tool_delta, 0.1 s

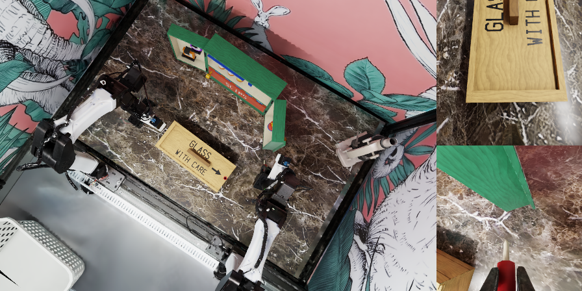R 168 1122 52, -6 77 64, 90 31 -30, 15. L -225 1114 214, 52 77 -38, -60 0 -80, 0. Camera 1229, 0 99 12, 100 0 0

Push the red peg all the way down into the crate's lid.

R474491485483480531485 L500500500
